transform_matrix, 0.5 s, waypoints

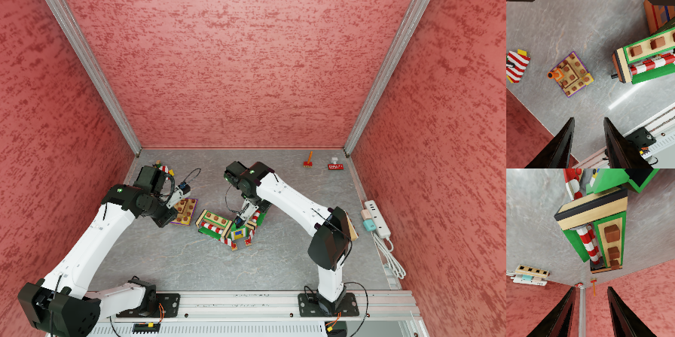R 303 -81 179, 32 -21 -92, 65 76 5, 44. L 248 239 192, 32 -9 -94, -69 -71 -17, 41. Camera -122 -36 893, 63 -1 -77, -1 -100 1
right matrix: -0.686 0.652 0.324 0.303 0.618 0.756 -0.214 -0.081 -0.384 0.054 -0.922 0.179; gripper: 0.044
left matrix: 0.649 -0.689 0.322 0.248 -0.703 -0.705 -0.090 0.239 0.289 -0.168 -0.942 0.192; gripper: 0.041

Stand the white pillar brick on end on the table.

right matrix: -0.313 0.926 0.213 0.336 0.925 0.348 -0.154 -0.169 -0.217 0.149 -0.965 0.169; gripper: 0.047
left matrix: 0.649 -0.689 0.323 0.248 -0.704 -0.705 -0.091 0.239 0.290 -0.168 -0.942 0.192; gripper: 0.040
